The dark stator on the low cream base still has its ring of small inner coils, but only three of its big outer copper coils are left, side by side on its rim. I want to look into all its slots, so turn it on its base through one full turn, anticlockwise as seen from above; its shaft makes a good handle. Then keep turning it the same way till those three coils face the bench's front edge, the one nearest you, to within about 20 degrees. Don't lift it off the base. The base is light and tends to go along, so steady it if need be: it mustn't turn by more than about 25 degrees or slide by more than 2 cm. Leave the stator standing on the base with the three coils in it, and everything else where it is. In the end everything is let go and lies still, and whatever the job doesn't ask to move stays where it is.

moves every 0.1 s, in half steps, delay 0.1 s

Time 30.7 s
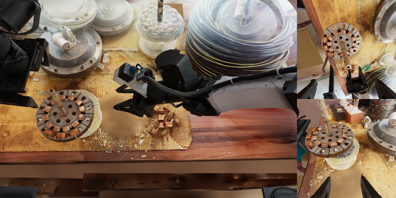C560 R479665340410542510511499599046 L442632330513598518513481597091

done
